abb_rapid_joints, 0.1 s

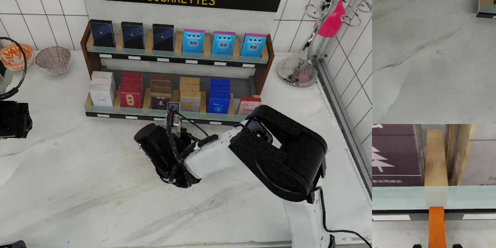R joints 54 118 58 17 50 35, 373 -18 51, 89 -8 -44, -9 -100 0, 24. L joints 8 64 65 -61 5 7, 269 327 219, 49 0 -87, -1 -100 0, 71. Camera -120 3 742, 59 -7 -80, -5 -100 5
T_ROB_R: MoveAbsJ [53.7,117.9,58.1,17.0,50.4,35.5], vmax, fine, tool0;
T_ROB_R: g_MoveTo 23.9;
T_ROB_L: MoveAbsJ [8.3,63.5,64.6,-60.9,4.7,7.1], vmax, fine, tool0;
T_ROB_L: g_MoveTo 71.2;

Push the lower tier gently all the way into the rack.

T_ROB_R: MoveAbsJ [51.1,120.1,61.5,18.4,48.3,31.8], vmax, fine, tool0;
T_ROB_R: g_MoveTo 13.1;
T_ROB_L: g_MoveTo 72.4;
